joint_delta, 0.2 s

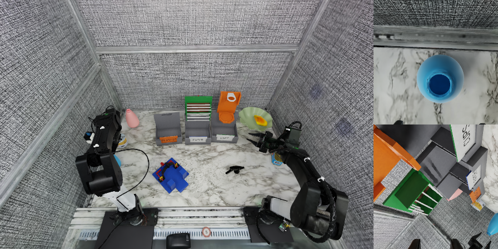R joints -19 68 41 -14 -56 102, 323 -267 204, 67 64 -37, -68 34 -65, 24. L joints 16 93 81 -71 -26 -73, 276 465 175, -3 46 -89, 100 2 -3, 60. Camera -156 56 856, 66 1 -75, -1 -100 -2

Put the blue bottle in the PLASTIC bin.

R500500500500500500501 L513475492518483528499
